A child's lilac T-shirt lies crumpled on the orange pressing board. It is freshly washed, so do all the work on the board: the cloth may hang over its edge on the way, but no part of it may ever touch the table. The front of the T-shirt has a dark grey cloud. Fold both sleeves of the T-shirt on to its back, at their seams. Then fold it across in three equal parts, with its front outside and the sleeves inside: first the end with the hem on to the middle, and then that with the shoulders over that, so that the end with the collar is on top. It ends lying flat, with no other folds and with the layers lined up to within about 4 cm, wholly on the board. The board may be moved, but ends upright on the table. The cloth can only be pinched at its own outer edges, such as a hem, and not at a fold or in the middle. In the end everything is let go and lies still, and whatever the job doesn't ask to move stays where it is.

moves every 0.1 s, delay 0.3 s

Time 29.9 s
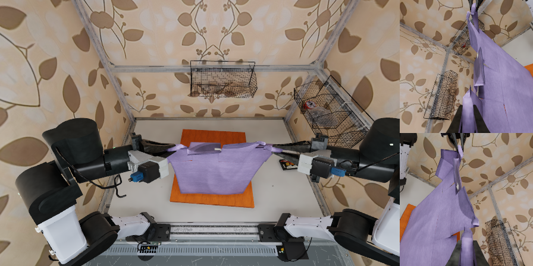C551 R544589309412526539508426567011 L485588309587523544508580441012

R501501499 L498502499
R501501499 L498502499
R501501499 L498502499
R501501499 L498502499
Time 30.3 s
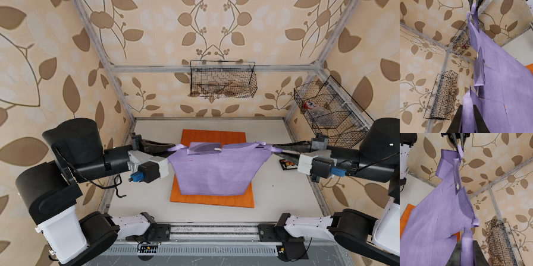C551 R544589309412526539508426567011 L485588309587524544508580441012

R501501499 L498502499
R501501499 L498502499
R501501499 L498502499
R501501499 L498502499
R501501499 L498501499
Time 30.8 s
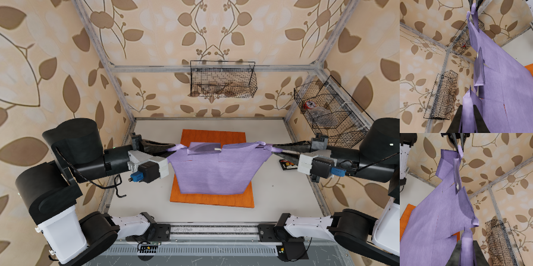C551 R544589309412526539508426567011 L485588309587524544508580441012

R501501499 L498501499
R501501499 L498501499
R501501499 L498501499
R501501499 L498501499
R501501502499500499490 L498501502500500500490
R502501506498500499490 L498501506
R502502514496500500490 L499502514499501499490
R502505521496500500490 L500504520498502499490
R502510521494499499490 L501508523496504501490
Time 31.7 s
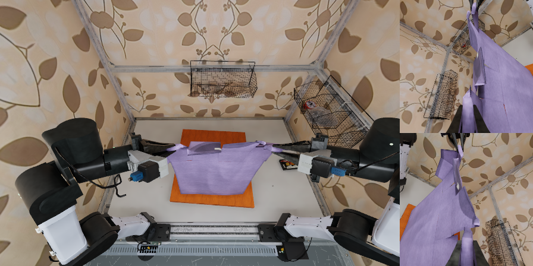C551 R544589310411525539508426567011 L484588309587523544509580441012

R503513522493499498490 L501512522494504502490
R502519524491499497490 L500517521492504503490
R501523526489499496490 L499521522489502503490
R500526525488499496490 L498523522490501503490
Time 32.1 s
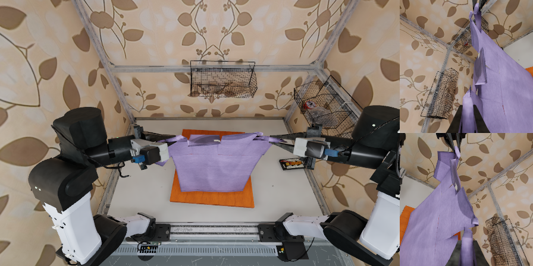C551 R545589318412526539511431571011 L484589318588523543511576436012

R500530526487500496490 L498526524491501503490
R500533525488501497490 L498529522492500502490
R501534524490501497490 L498530521494500502490
R501525517495501498490 L498521514
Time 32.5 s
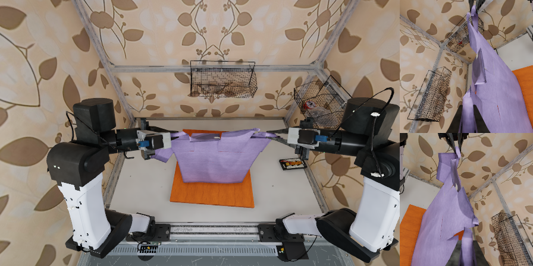C551 R545594324412530536510437577011 L485593324588527538509570429012

R501515511 L497511509
R502507507 L497504506504499500490
R502503507 L498501505503499500490
R502502509 L498500506
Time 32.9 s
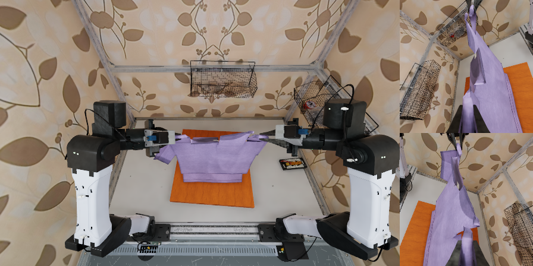C551 R545604329413537532508447584011 L485603329588533534507563422012

R501504510 L498501507
R501505509 L498502507
R501505509 L498502507
R501505509 L498502507
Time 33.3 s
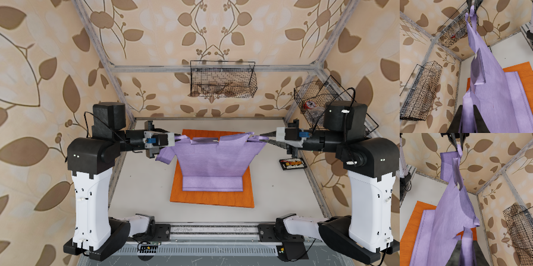C551 R545604329412535532508445583011 L485603328588531535507564424012

R501505509 L497502507
R501505509 L498502507
R501505509 L498502507
R501505509 L498502507
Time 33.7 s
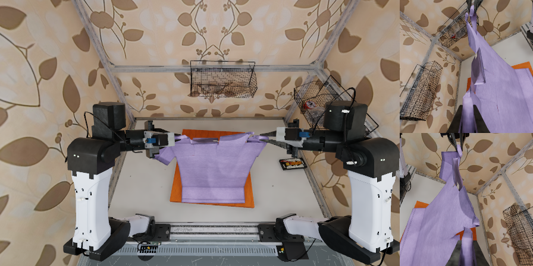C551 R545604329412535533508445583011 L485603329588531535507565424012

R501505509 L498502507
R501505509 L498502506
R501505509 L498502506
R501505509 L498502507
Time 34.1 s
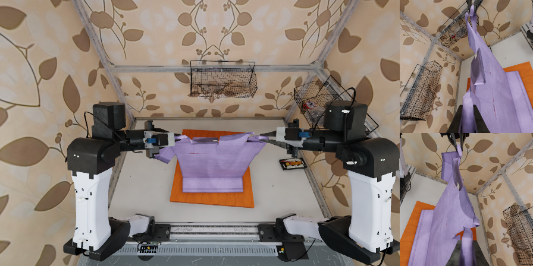C551 R545604329412535533508445583011 L484603329588531535507565424012

R501505509 L498502506
R501505509 L498502506
R501505509 L498502506
R501505509 L498502506
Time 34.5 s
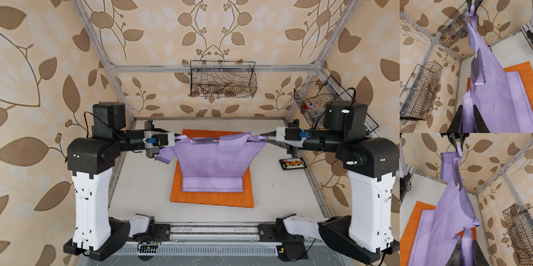C551 R545604329412535533508445583011 L484603329588531535507565424012

R501505509 L498502506
R501505509 L498502506
R501505509 L498502506
R501505509 L498502506
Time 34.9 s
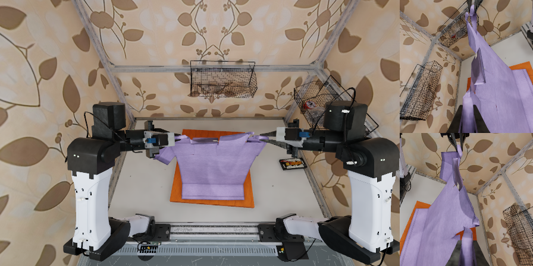C551 R545604329412535533508445583011 L484603329588531535507565424012

R501505509 L498502506
R501505509 L498502506
R501505509 L498502506
R501505509 L498502506
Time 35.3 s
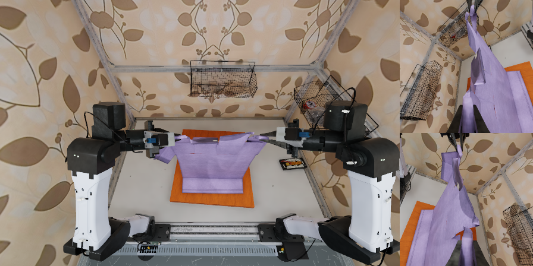C551 R545604329412535533508445583011 L484603329588531535507565424012

R501505509 L498502506
R501505509 L498502506
R501505509 L498502506
R501505509 L498502506
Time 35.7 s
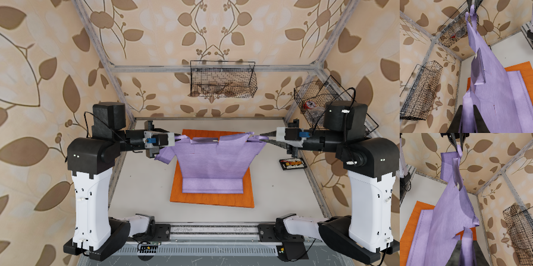C551 R545604329412535533508445583011 L484603329588531535507565424012

R501505509 L498502506
R501505509 L498502506
R501505509 L498502506
R501505509 L498502506
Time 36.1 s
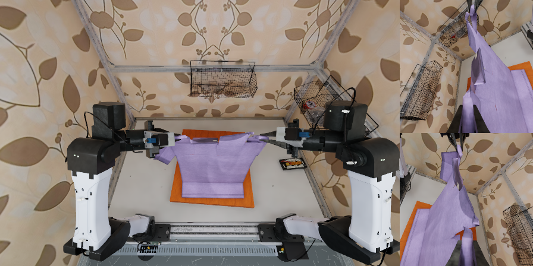C551 R545604329412535533508445583011 L484603329588531535507565424012

R501505509 L498502506
R501505509 L498502506
R501505509 L498502506
R501505509 L498502506
R501505509 L498502506
R501505509 L498502506
R501505509 L498502506
R501505509 L498502506
R501505509 L498502506
R501505509 L498502506
R501505509 L498502506
R501505509 L498502506
R501505509 L498502506
R501505509 L498502506
R501505509 L498502506
R501505509 L498502506
R501505509 L498502506
R501505509 L498502506
R501505509 L498502506
R501505509 L498502506
R501505509 L498502506
R501505509 L498502506
R501505509 L498502506
R501505509 L498502506
R501505509 L498502506
R501505509 L498502506
R501505509 L498502506
R501505509 L498502506
R501505509 L498502506
R501505509 L498502506
R501505509 L498502506
R501505509 L498502506
R501505509 L499502506
R501505509 L499502506
R501505509 L498502506
R501505509 L498502506
R501505509 L498502506
R501505509 L499502505
R501505509 L499502505
R501505509 L498502506
R501505509 L498502506
R501505509 L499502506
R501505509 L499502506
R501505509 L499502505
R501505509 L498502505
R501505509 L498502506
R501505509 L499502506
R501505509 L499502505
R501505509 L499502505
R501505509 L499502506
R501505509 L499502506
R501505509 L499502506
R501505509 L499502506
R501505509 L499502505
R501505509 L499502505
R501505508 L499502505
R501505508 L499502506
R501505513 L499502510
R501505517 L499502513
R501506527 L499503524
R501507537 L499504534
R501521543 L499518542
R501535545 L499532544
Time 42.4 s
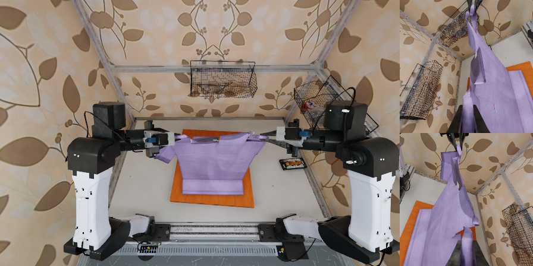C551 R545604330413535533509444583011 L484603330588531535508564424012

R501545548494499500490 L499541547497501500490
R502543551491499500490 L498539550495501500490
R502535559484498501490 L499532561488502499490
R503538567475498500490 L500534571478502500490
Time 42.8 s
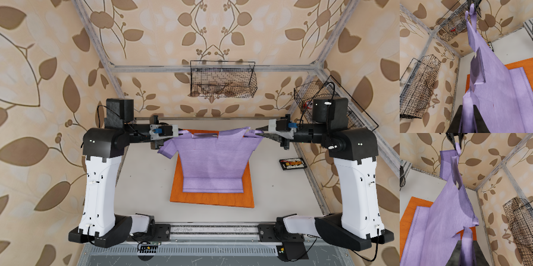C551 R545612341413538532509448585011 L485611340588534534507560421012

R503543569470497500490 L501538574473503500490
R504548561467496501490 L501543565471503499490
R503556548472495502490 L499550549476503498490
R503560541478495503490 L498553540481503498490
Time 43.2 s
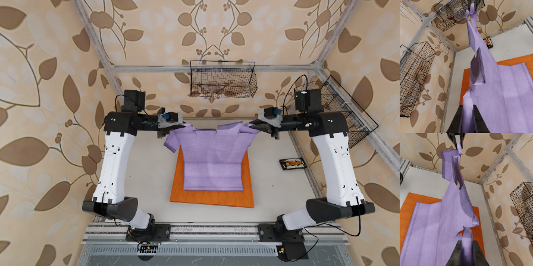C551 R545624363414545525509465593011 L485623365587540527506546412012

R503561537482497504490 L498556538486503497490
R504560542485499506490 L499558543489503497490
R506558549483506509490 L499562547492503496490
R507555555482512511490 L499564549494502496490
